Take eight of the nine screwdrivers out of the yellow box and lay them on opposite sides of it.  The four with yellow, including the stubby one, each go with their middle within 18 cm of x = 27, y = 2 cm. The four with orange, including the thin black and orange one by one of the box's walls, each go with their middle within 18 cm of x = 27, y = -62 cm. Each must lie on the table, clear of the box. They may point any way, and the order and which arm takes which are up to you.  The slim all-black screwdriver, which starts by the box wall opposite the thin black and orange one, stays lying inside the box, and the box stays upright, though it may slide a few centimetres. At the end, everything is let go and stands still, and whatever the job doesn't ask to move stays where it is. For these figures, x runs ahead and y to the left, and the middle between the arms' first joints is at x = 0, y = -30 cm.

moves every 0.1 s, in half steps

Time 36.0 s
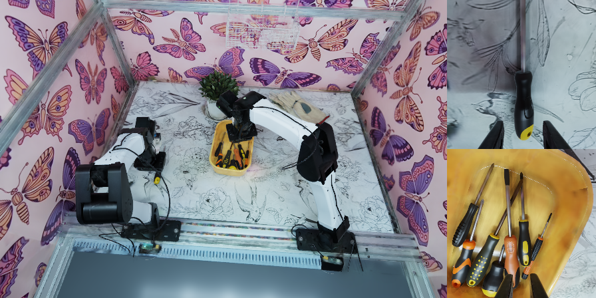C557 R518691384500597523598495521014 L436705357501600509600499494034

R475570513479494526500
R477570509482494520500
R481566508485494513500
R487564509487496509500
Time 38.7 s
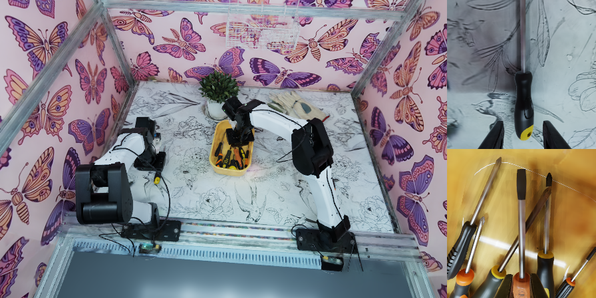C557 R514708388486598512597511523014 L436705357501600509600499494034

R496514505
R496518505
R498516504
R498518504
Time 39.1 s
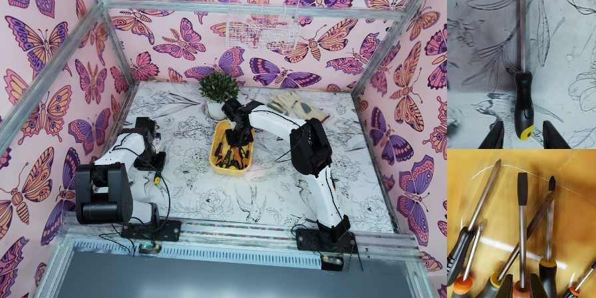C557 R513710389485598513597511523014 L436705357501600509600499494034

R497518502
R498514501
R498510501
R498506501
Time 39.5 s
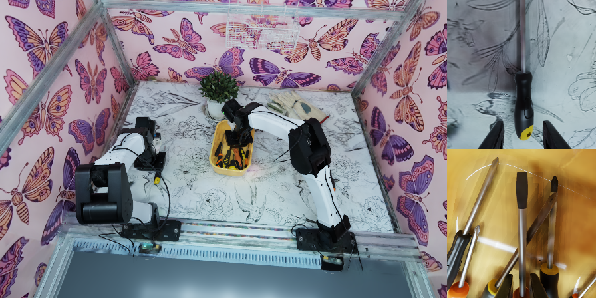C557 R513711389485598513597511523014 L436705357501600509600499494034

hold
hold
R500502500500500500485
R500502500500500500485
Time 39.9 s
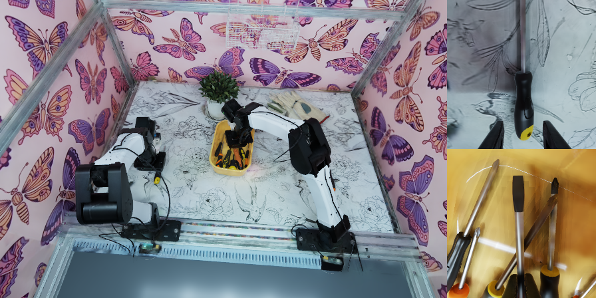C557 R513712389485598513597512523005 L436705357501600509600499494034

R500502500499500498495
R502502499499500498495
R502502499499500498495
R499484498
R496466498
R491422497501500502495
R487378495
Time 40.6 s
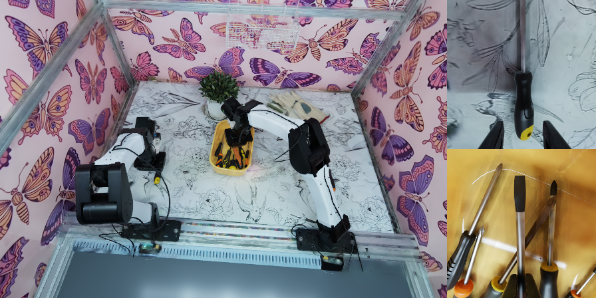C557 R513708390485598512597511523005 L436705357501600509600499494034

R493356490507500507495
R505352482510502510495
R555384460505504504495 L503484501
R592390453504506502495 L504468502
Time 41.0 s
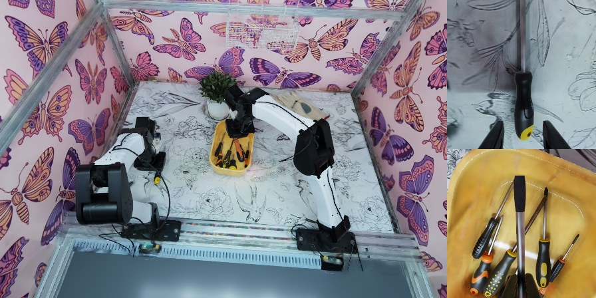C557 R515694388484598515596512524005 L436705357501600510600499494034

R634414451501510502495 L528438512497502499500
R663440457499514498495 L553414520
R672464461499514496495 L597424530492506496500
R665476461499512496495 L623450529484506494500
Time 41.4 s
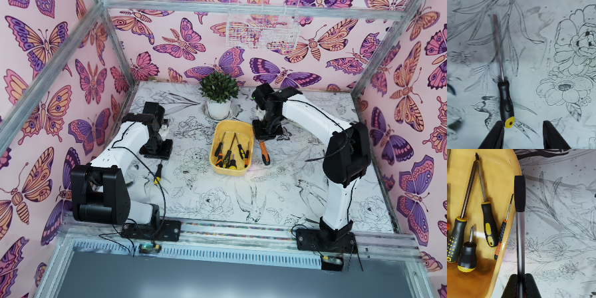C557 R541689381489599511599510513005 L447691364504599515599498486034

R658478461502508496495 L640486530475504495500
R656474462503508498495 L642504533475502495500
R657476464505506497495 L645508540479500495500
R658482461502506496495 L646508545482500495500
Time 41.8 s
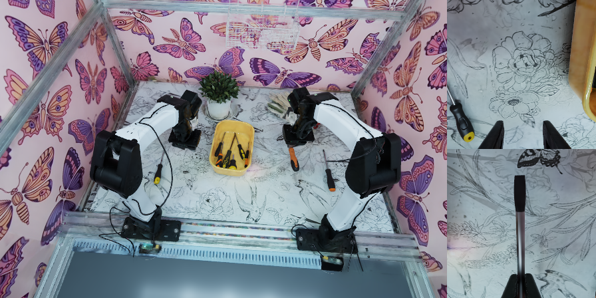C557 R569689375493599509600506503005 L472690373507600506597494477034

R651506458501504494495 L648510548484500494500
R646530457498504494495 L647516547482502495500
R608566466499502491495 L628528537483502497500
R577588481502500492495 L613540529482502498500
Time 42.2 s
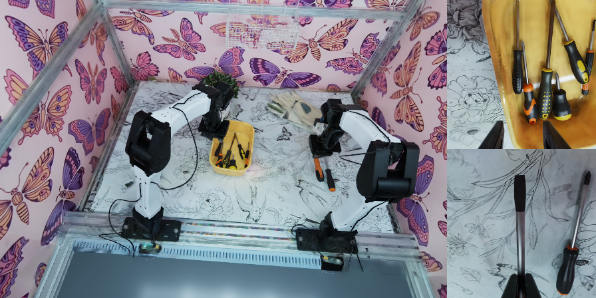C557 R592698367496600502600504495005 L497691383512599503595489472034

R539590500506498491495 L574544512484500501500
R519586514509498492495 L549542505485500503500
R512562524511500492495 L520530494486498505500
R510542522513500494495 L507520493488496504500
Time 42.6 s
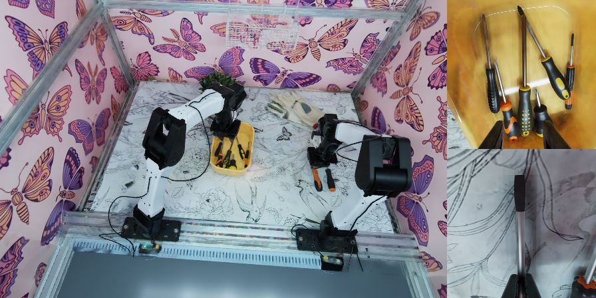C557 R594713365498600501600503496005 L505694386513599499595487471034

R508514521513500494495 L499516491491496504500
R507504514509500496495 L499518491491498504500
R506498505 L499518491491498504500
R506498501 L499518491492498503500
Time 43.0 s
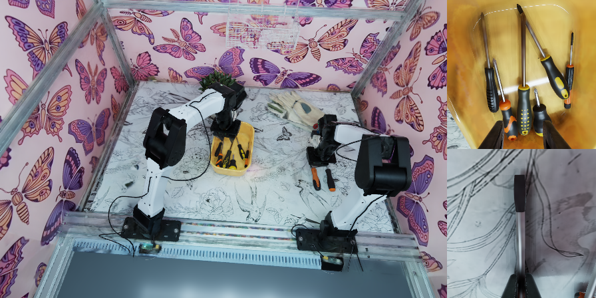C557 R595715368498600505600502496005 L505695385513599498595487471034

R504496499 L498516494493498505500
R504496499 L498512494
R504496499 L498508497
R504498499
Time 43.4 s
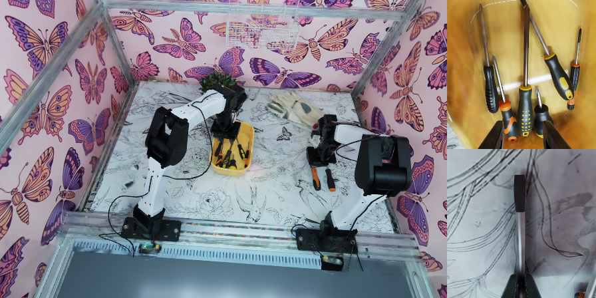C557 R595715368498600505600502496005 L505697384511599495595488472034

R504496499
R504498499
R504498499
R504498499
R504498499
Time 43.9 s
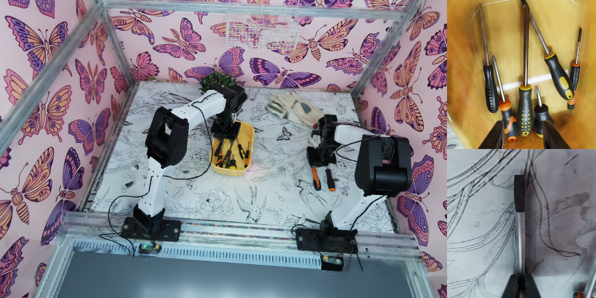C557 R595714368499600506600501496005 L505697384511599495595488472034

hold
hold
hold
hold
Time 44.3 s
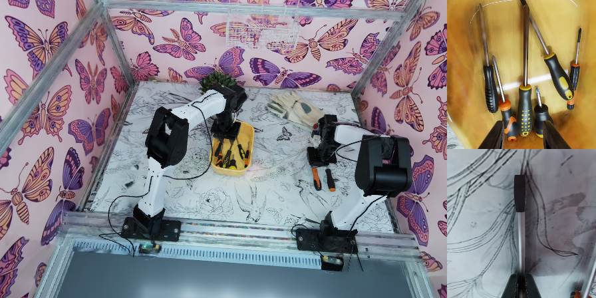C557 R595714368500600506600500496005 L505697384511599495595488472034

hold
R497498499498500501525 L505524494
R497498499498500501525 L510544490
R497498499499500503519 L509548489
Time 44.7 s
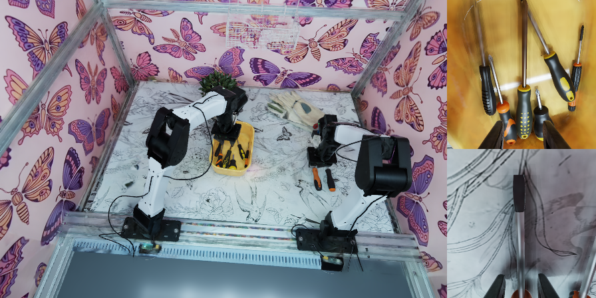C557 R596714368501600506600500496029 L506700383511599494595488472034

R497498499 L509552492
R496498498 L508548502
R497498499 L506550501
R497498499 L504546499
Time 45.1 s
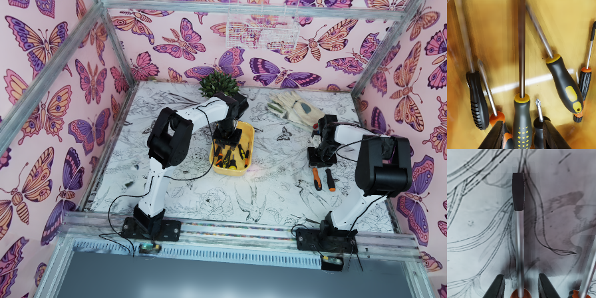C557 R596714368501600505600500496029 L507705382511599495595488472034

L504540499
R497498502 L503534501
R497498502 L502534499
R497498502 L501534497
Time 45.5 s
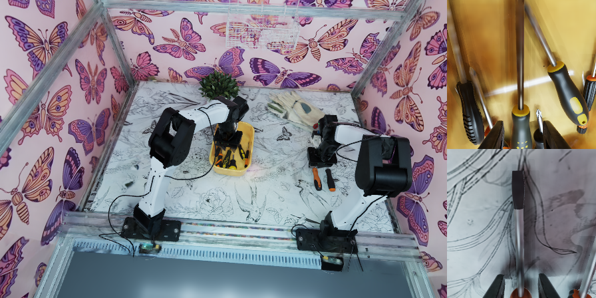C557 R596714367500600505600500496029 L507709383511599495595488472034

R498498504 L499534496
L499530496
L497524495
L497520495
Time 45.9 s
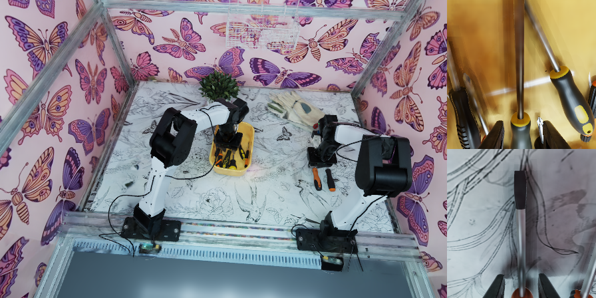C557 R595714367500600505600501496029 L508711383512599496595488472034

L497516495
L497516495
L495516493
L495516493
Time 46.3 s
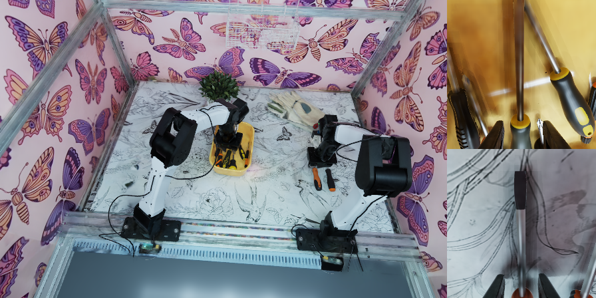C557 R595714367500600505600501496029 L508712383512599496595488472034

L495514493
L498508497
hold
hold
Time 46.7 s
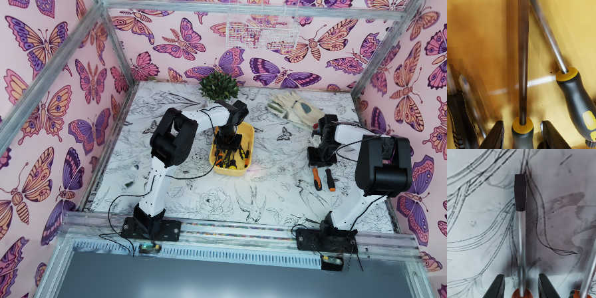C557 R596714368500600505600501496029 L507713382511599495595488472034

hold
L500500500499500498466
L499500498499500498466
L499500498500500500482
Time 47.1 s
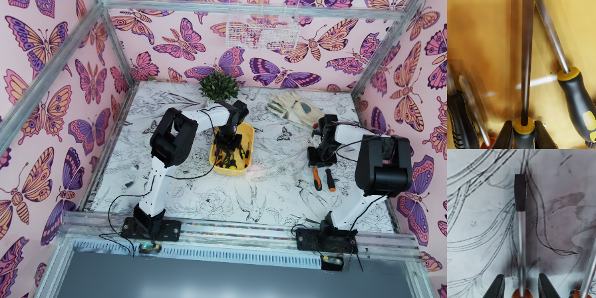C557 R596714368500600505600501496029 L508713382511599495595488472018

L497500499500500500482
L497500499500500500482
R500484500 L497484499
R500466500 L497468499
R494426499500502500507 L498426501
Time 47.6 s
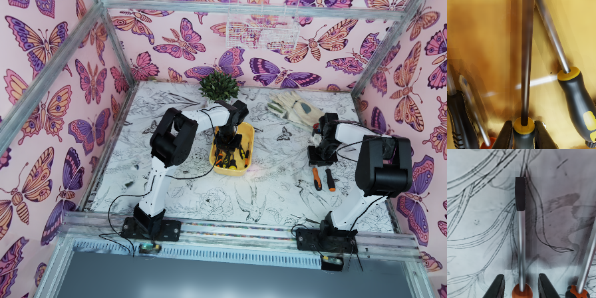C557 R596711368500600506600501496031 L507713382511599494595488472018

R491392497499502503507 L499384503
R452386494497502507500 L494356502
R416396485494504509500 L482352495
R368438475486506512500 L432376472501496502490
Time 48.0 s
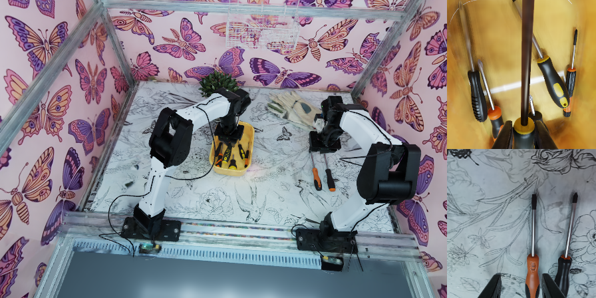C557 R589693372498599511600503497036 L508699383511599495595488473018

R340466473483508514500 L393396458499494503490
R331488478486512515500 L351428450499488506490
R331504488487516514500 L334454450500486507490
R333516494487520514500 L334476450503488508490
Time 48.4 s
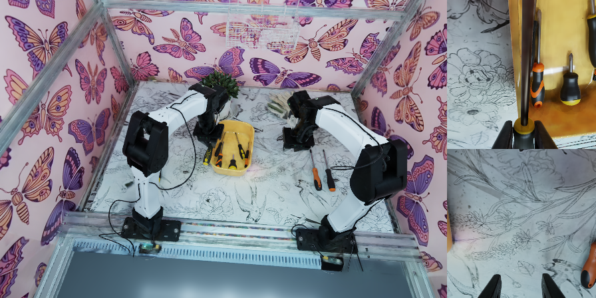C557 R561688370490599508600510499036 L486691374508599492598490481018

R333518502489520512500 L340488455506490508490
R331514505492520513500 L348506464507490507490
R329512509494520512500 L353522471510492508490
R327516511494520512500 L381554480511494509490
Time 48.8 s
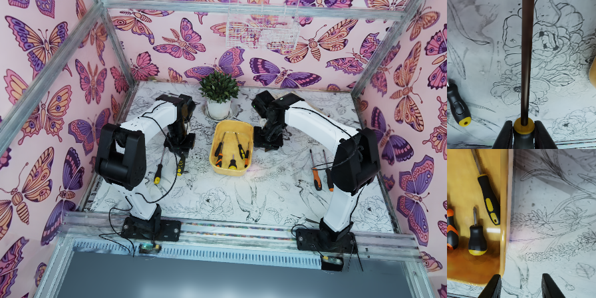C557 R533688371484599505598516494036 L460696365505599489600494492018

R329520509494518512500 L408576491513496508490
R348534506492518510500 L450580508515500507490
R366544503494516509500 L475574524518500505490
R403548501495514506500 L491550536518500502490
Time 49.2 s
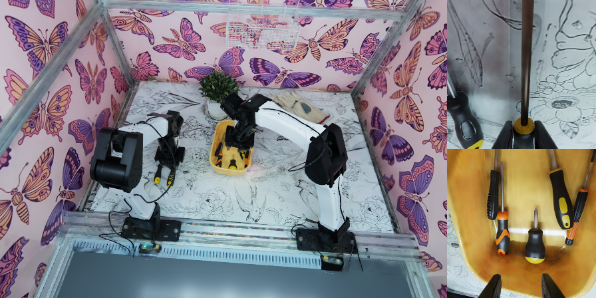C557 R509691371478598504597522489036 L452711361502599489600498494018

R430546505496510505500 L495538535516500501490
R460534506498508501500 L496516529511500502490
R476524507 L493502522509500503490
R483518504 L492498513505500504490
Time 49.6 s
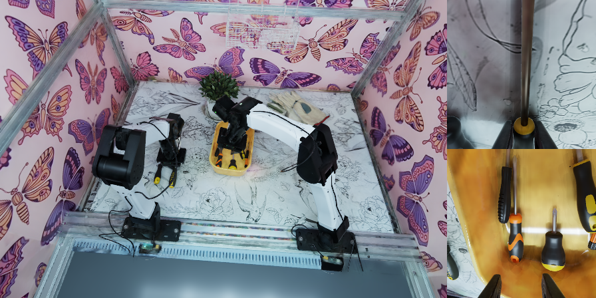C557 R504694372477597504596523485036 L452714363502600492600497494018

R485518503 L491498511
R487520502 L491496511
R487520502 L491496508
R488520501 L491498508
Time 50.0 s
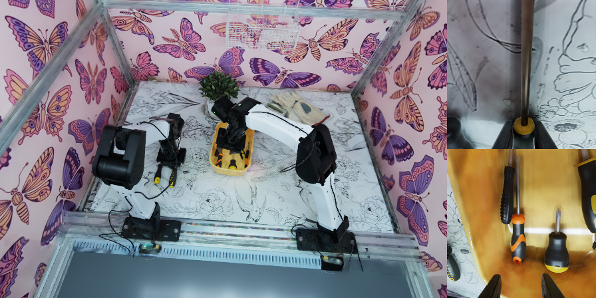C557 R503695372477597504596523485036 L452714363502600492600497494018

R493514500 L491498508
R497506502 L491498508
L491498508
L494498509
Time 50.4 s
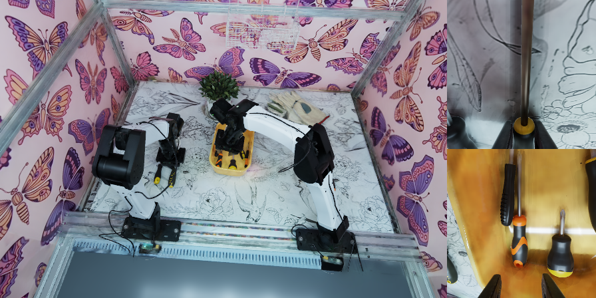C557 R502696371477597503596523485036 L451714364501600493600499495018

L497498507
L502498503
L504498502
L504498502
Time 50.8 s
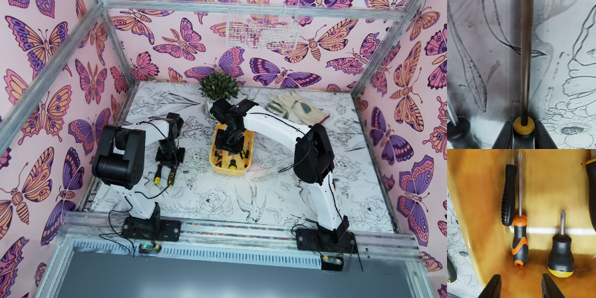C557 R502696372477597503596523485036 L450714364500600494600500494018

L506498501
L506498501
L504498499
L504498499
L504498499
L504498499
L504498499
L504498499
L504498499
hold
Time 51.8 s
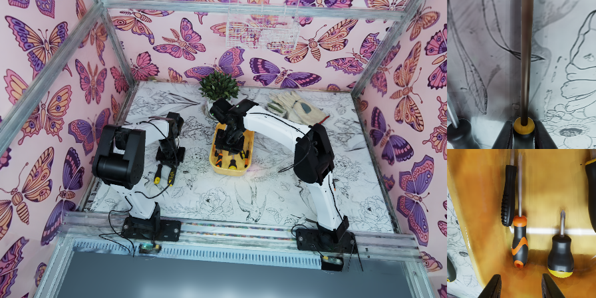C557 R502696372477597504596523485036 L451714365500600495600500494018

hold
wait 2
R493524500 L501500497500500500518
R485546503500502500500 L501500497500500500518
R487550502 L501500497500500500516
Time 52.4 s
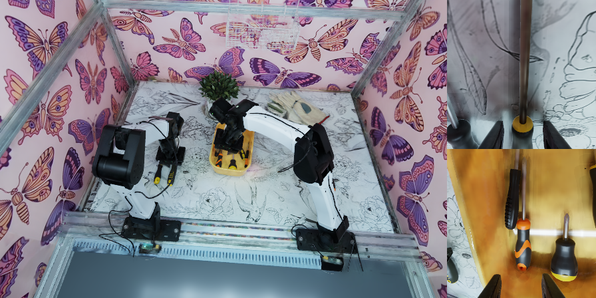C557 R501697373476597505596524485036 L451714365500600495600500494035

R491564497
R490564492
R487560492
R487554492
